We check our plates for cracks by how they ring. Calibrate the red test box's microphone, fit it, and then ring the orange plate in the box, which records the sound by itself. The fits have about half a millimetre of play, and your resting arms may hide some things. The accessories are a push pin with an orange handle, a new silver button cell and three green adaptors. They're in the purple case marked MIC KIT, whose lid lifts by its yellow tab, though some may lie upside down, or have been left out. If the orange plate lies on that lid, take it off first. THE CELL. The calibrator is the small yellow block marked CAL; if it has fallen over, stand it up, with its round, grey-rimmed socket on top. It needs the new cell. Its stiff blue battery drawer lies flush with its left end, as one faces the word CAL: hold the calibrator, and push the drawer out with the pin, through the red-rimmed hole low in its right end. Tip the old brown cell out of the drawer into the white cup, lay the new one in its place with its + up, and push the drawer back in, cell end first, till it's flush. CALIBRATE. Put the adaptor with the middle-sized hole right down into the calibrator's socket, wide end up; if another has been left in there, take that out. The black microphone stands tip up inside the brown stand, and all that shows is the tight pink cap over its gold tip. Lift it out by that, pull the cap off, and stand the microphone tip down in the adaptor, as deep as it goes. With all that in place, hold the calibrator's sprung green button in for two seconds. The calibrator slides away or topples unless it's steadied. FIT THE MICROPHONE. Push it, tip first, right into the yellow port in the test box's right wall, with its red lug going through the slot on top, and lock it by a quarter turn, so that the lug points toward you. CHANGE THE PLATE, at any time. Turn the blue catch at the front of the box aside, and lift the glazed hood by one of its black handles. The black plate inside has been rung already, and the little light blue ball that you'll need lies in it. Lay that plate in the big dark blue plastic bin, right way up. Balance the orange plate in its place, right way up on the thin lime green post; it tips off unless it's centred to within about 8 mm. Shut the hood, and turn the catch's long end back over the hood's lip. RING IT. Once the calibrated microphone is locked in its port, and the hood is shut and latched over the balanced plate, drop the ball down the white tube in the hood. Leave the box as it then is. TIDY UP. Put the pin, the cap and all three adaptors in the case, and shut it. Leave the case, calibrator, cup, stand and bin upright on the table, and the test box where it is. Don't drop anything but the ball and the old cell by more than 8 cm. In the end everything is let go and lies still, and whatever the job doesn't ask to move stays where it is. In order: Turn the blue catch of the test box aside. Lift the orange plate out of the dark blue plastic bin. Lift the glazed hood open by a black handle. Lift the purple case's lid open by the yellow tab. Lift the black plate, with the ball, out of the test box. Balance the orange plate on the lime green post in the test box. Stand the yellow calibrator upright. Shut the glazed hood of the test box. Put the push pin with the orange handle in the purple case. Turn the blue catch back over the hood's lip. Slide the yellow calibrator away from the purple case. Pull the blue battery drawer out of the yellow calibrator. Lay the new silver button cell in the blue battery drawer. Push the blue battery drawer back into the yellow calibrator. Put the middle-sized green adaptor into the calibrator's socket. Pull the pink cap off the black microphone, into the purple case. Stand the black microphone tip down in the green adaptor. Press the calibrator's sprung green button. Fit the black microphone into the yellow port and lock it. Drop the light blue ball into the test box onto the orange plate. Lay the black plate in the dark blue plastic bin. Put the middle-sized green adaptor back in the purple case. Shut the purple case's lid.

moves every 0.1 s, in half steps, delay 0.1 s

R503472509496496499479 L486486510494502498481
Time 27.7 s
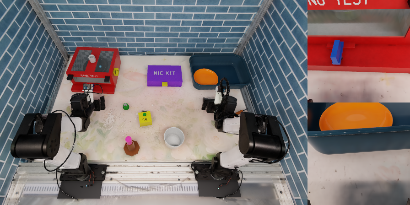C559 R580699372502550587600502496093 L417698375497549587600505501093

R508444517492494502479 L474474521487504498481
R507432522493492500488 L471464526487504498490
R509422523489488502479 L470466531482508498483
R506440513476486503479 L473488526472510496483
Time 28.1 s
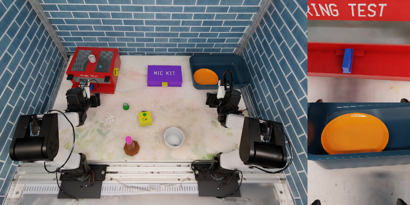C559 R582688377501550587600502498063 L412693379497553584600503501067

R503456507473486504489 L475502520467510495491
R510462518468482508481 L482520524469510496487
R515472529463476512482 L492538523472510496487
R518482534462476513490 L496540521478510497493
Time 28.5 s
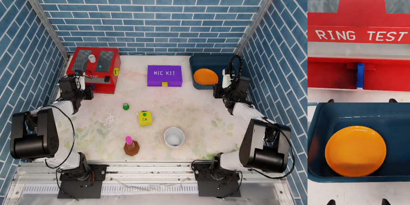C559 R586677384495558581600504504035 L407692385500563577600502499046

R519504537460474517491 L498532525487506498500
R514524533458472520491 L501522532496506499500
R516528534462474521500 L500516536
R516534537466474523500 L503514535
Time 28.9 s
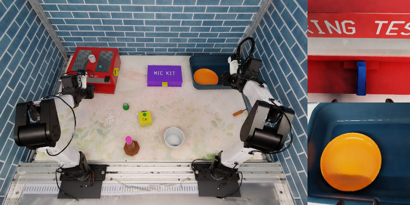C559 R593675395484569571599512511027 L407699388502569572600500497046

R516538537468474522500 L505510537507504500500
R517540543470474523500 L505506539509502501500
R515554536473476526500 L503498535509502501500
R510566528476478525500 L505488529509502501500
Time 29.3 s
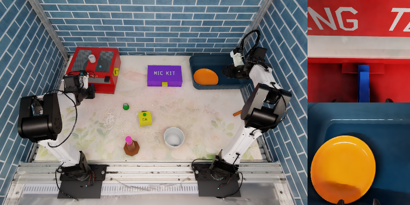C559 R599680406472575560596521519027 L407703390503570571600500497046

R506568520479482525500 L503480524511502502500
R500554512484486521500 L503482521509502501500
R497542508488488518500 L502484518509502501500
R496532507490488515500 L502486518509502501500
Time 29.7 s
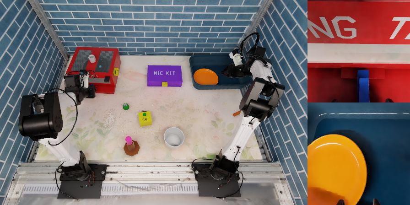C559 R602690411463577552593530522027 L407702392502569572600500497046

R498528511493490514500 L502488516507502500500
R498532506493492514500 L502492511
R496532499491494513500 L502498504
R497528498492494512500
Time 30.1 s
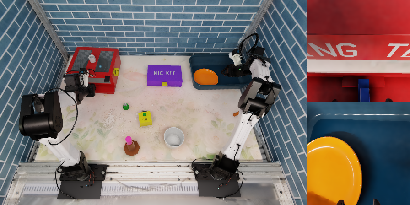C559 R603693414459576550591533523027 L407701394502567574600501496046

R496522499495494511500 L503502499
R496520499495494511500 L504504498
R496522499495494511500 L501502498
R497522498495494511500
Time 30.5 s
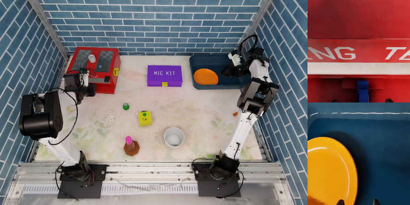C559 R604695416458576549591534524027 L407701394503567574600500496046

R494520494495496511500
R494514491493496510500
R492510490496496509500
R494508491496496509500
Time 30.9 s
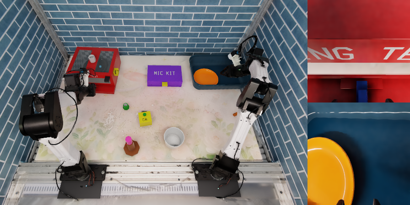C559 R604696417457576549590535525027 L407701394503567574600500496046

R492512490496496509500
R492512490494496508500
R494510491496498507500
R494506494
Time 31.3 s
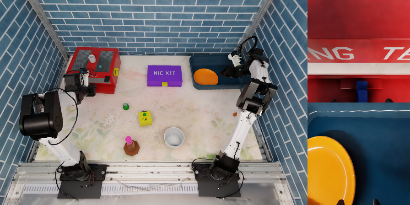C559 R603698416454576547589538525027 L407701394503567574600500496046

R495500497
R498500499
hold
hold
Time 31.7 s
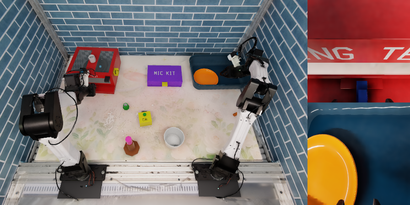C559 R603698415453575547588539525027 L407701394503567574600500496046

hold
hold
L500500500499500502461
L500500500499500502461
L500500500500498500480
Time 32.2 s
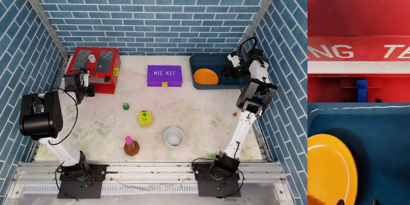C559 R603698415453575547588540525027 L407701394503567574600500495008

hold
hold
hold
L498502499496514507500
L498506496491528511500
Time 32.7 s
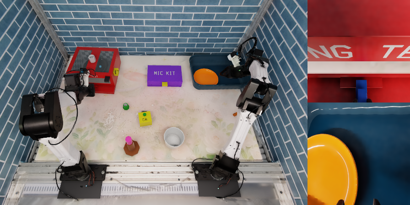C559 R603698415453575547588540525027 L407701394504567574600501495008

L498506496488542514500
L503506495488552518500
L503504495490556522500
L503504495491558525500
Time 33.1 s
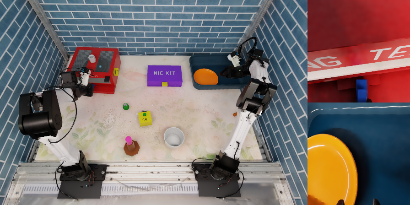C559 R603698415453575547588540525027 L407701394514572568597504476008

L502504494492558526500
L502506494494560527500
L502506494498560528500
L499504494500560529500
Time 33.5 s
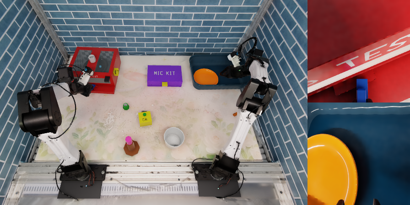C559 R603698415453575547588540525027 L407701394524576560587510452009

L499504494502560530500
L499504494502560530500
L499504494505560529500
L499504494505560529500
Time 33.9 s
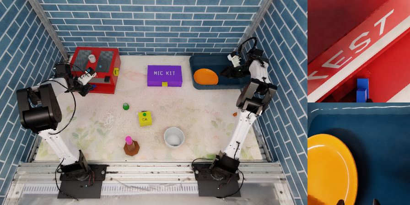C559 R603698415453575547588540525027 L407701393530580552571518432010

L498506496507560529500
L498504496509562530504
L498504496511562527500
L498504496512564525500
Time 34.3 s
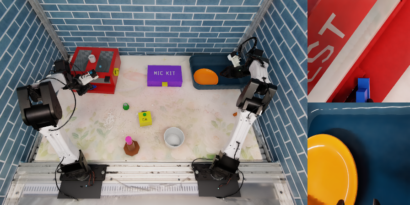C559 R603698415453575547588539525027 L407701393535582546549525417011

L498504499513564520500
L499502502514566519490
L499502502512550515490
L499502502511534512504
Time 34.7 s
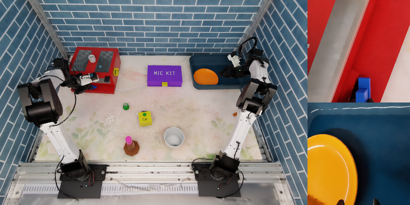C559 R603698415453575547588539525027 L408701393541583538526529408011

L496502502511522509500
L494502501509518508490
L496502502507514507490
L496502502507512504490
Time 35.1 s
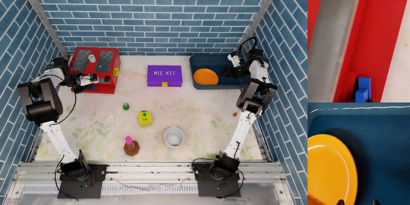C559 R603698415453575547588539525027 L407701393541583537520532407011

L498502503507510504490
L498502503505508503490
L499502502503504502490
hold
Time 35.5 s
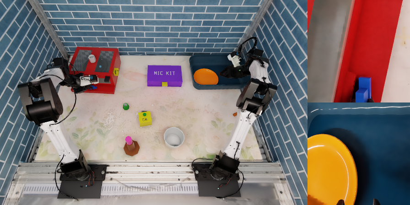C559 R603698415453575547588539525027 L407701393542583537516533407011

hold
hold
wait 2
R483508503503498499500
R467516507
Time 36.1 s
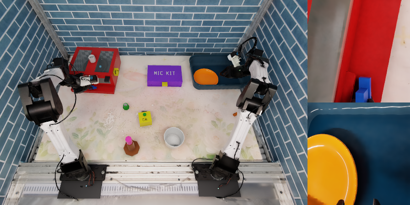C559 R603698416454575547589539525027 L407701393542583537515534407011

R468516505
R468508508
R475494517506498499500
R481496514
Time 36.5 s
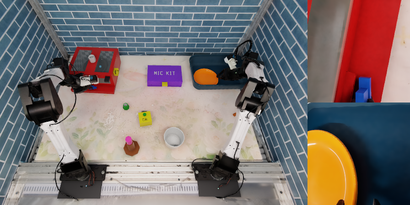C559 R600703416453575546588540525027 L407701393542583537515534407011

R485502509
R485510509
R484514506
R482520505
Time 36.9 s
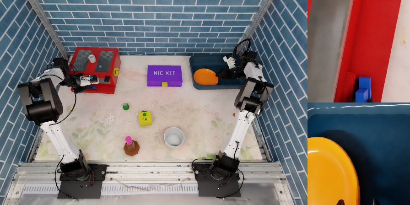C559 R599703418454575548589539526027 L407701393542583537515534407011

R483522501
R483524503
R484524506
R487520506
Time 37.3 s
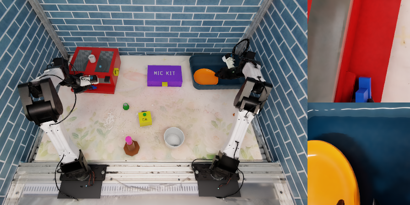C559 R598705419453575548589539526027 L407701393542583537515534407011

R488510504
R489500502
R490500501
R490500501
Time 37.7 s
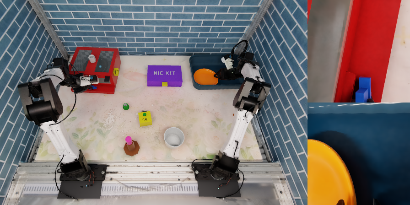C559 R598707420453575547588539525027 L407701393542583537515534407011

R490500501
R490500501
R493500500
hold
hold
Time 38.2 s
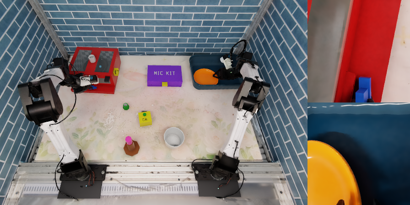C559 R596707420453575547588539526027 L407701393542583537515534407011

hold
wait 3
R501500498500502500474 L499502502502498501514
R501500498500502500474 L499502502502498501511
R503498499501502498491 L499502502500498500509
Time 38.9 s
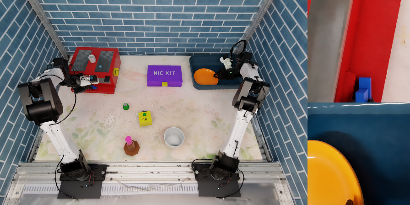C559 R596707420452574547588541526010 L407701394542583538514536408017

R506502499499500494492 L500504493494496498500
R506500499500500493492 L500504493494496498500
R506500499500500493492 L500504493494496498500
R515480503502508494492 L486470481495494497500
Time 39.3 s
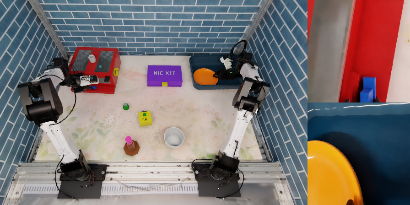C559 R595707420451573547587543525009 L407701394541582539512538408023

R523458505503518495492 L473434468497494498500
R531448508502526497492 L482428462513498499500
R536440511503530499492 L498424456526500498500
R537438517505532503493 L529436457534506496506
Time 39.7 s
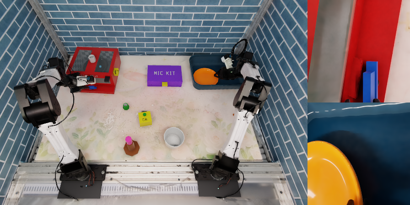C559 R596703420455574549589542518007 L402696392538580546511545411022

R538440515506534506494 L544450469539510492506
R538434508505534511495 L550460483544510491507
R539424506507532512500 L551458488547512490500
R534408503509530515496 L550450493550512490505
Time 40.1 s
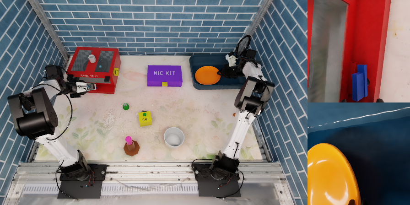C559 R600699420462575554590543504005 L407695386539570559506562422030

R526398500510526521496 L550442500553514492500
R506390499514526533496 L554442498553514492505
R491384499519528541496 L555444496552514491500
R477386499522528550497 L554446495553514489506
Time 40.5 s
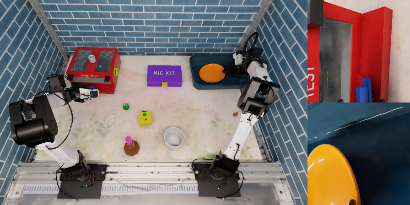C559 R605693417466574558587548489005 L412693385542554573499581441036

R470388506527528554497 L553446496553514489500
R464396515527526556497 L551452495551516488505
R462406518526526555497 L548456496548516489500
R470412523525516543497 L549462499548516489500
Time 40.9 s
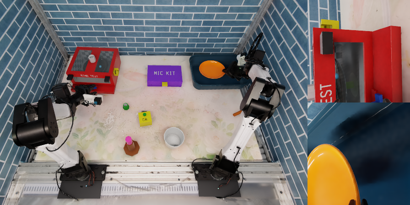C559 R602689415464567565575562477005 L418691384546536581495592461042

R477416523523508530497 L552468498545516489500
R486416524525500521497 L558462517544514488506
R485422516523496515497 L559454534543512490506
R482426512520494513497 L544456531531508489500
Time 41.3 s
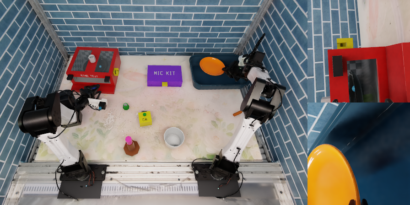C559 R601688416464562570565570472005 L426690385553515584492599487048

R482428510519492510497 L531462537517502489500
R485434509518492509497 L520470542506498487500
R487450508514492507497 L522484543496498488500
R491470506508494506497 L517502533490500486500
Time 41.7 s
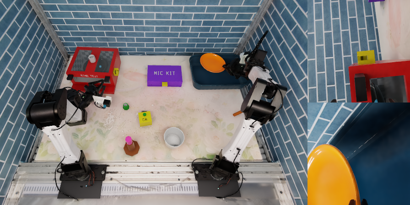C559 R600681417461557573563574476005 L431684389555504583491600501048

R494488506505496503497 L513510528484498487500
R498498503 L510514525483498486500
L511512527483498486500
R502506501 L512516525483498486500
